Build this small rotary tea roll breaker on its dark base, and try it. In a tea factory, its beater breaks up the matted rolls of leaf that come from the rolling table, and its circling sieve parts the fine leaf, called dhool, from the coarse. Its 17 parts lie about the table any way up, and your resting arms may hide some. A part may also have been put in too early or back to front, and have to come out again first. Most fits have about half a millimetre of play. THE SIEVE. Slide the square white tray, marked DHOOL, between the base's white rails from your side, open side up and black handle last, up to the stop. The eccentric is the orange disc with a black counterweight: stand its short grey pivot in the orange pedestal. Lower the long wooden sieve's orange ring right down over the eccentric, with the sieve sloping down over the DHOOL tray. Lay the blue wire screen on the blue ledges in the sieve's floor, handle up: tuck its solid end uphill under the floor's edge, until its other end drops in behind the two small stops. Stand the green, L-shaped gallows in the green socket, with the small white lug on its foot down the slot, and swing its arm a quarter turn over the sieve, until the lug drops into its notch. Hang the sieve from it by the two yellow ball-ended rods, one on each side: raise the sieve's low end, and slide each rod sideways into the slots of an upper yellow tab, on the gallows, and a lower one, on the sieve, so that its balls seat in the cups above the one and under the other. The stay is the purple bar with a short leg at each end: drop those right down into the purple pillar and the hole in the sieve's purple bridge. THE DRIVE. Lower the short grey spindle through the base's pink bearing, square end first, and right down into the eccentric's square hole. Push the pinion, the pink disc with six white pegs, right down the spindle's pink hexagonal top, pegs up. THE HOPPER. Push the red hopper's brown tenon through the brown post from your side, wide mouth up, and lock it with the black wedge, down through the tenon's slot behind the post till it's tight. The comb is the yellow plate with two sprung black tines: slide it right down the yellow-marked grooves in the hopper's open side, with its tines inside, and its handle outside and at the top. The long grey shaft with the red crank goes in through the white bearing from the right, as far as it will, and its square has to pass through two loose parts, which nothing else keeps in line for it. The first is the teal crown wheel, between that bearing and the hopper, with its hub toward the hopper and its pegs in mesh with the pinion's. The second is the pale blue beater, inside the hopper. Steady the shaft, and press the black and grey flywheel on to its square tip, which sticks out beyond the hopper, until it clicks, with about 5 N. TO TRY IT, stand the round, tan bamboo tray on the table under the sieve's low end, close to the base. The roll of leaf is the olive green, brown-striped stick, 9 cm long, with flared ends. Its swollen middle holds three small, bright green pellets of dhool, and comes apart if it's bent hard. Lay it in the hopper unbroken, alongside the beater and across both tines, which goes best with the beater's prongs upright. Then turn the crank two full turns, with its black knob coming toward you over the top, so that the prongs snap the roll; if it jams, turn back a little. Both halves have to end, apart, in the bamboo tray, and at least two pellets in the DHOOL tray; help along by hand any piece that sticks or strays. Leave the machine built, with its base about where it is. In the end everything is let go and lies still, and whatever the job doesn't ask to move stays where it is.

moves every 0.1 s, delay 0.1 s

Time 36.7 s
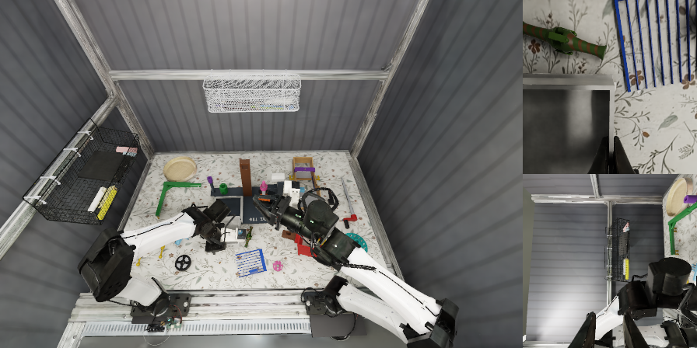C551 R494633329414499551499600501024 L463712324525597500504499400003

L497514493496500502498
L497513493496500501498
L498512493496500501498
L497512493496500501498
L498510494496500501498
